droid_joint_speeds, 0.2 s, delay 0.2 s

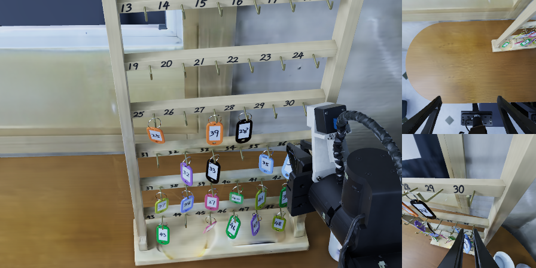R joints 8 87 69 1 -10 0, 478 -135 304, 91 30 -29, 30 -95 -5, 17. L joints 14 77 99 -84 6 12, 272 278 321, 48 1 -88, 1 -100 -1, 93. Camera -4 4 949, 62 -1 -78, 0 -100 1

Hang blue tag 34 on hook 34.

[0.06, -0.17, -0.10, -0.04, 0.05, 0.01, 0.86, 0.00, 0.00, 0.00, 0.00, 0.00, 0.00, 0.00]
